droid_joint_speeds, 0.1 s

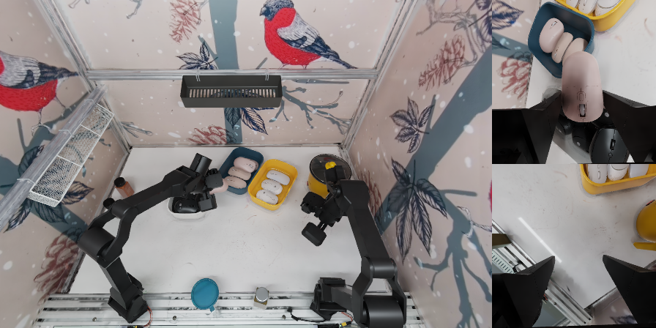R joints -57 70 65 -78 -8 -52, 206 -292 168, 11 13 -98, 76 -65 0, 76. L joints 20 102 75 -29 -5 50, 397 87 125, 52 -21 -82, -85 -24 -48, 54. Camera -135 -55 878, 65 0 -76, -1 -100 0

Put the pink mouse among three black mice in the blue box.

[0.00, 0.00, 0.00, 0.00, 0.00, 0.00, 0.11, 0.01, 0.89, 1.08, 0.02, 0.19, 1.28, 0.50]
